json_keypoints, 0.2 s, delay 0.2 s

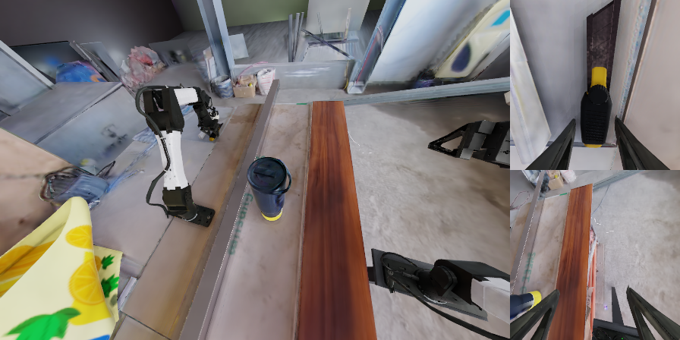R 234 -318 269, 62 22 -75, 7 -97 -22, 91. L 454 507 5, 5 0 -100, 6 -100 0, 50. Camera -82 3 551, 51 27 -82, 29 -95 -13
{"right": {"points": [159.1, -344.1, 359.7, 229.4, -264.2, 281.3, 237.6, -372.1, 257.1]}, "left": {"points": [448.7, 507.5, 125.1, 456.1, 472.6, 5.3, 452.2, 542.1, 5.1]}}

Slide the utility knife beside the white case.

{"right": {"points": [159.1, -344.0, 359.6, 229.2, -263.7, 281.1, 237.5, -372.5, 256.8]}, "left": {"points": [450.8, 508.4, 198.6, 459.2, 473.1, 78.9, 455.1, 543.9, 78.7]}}
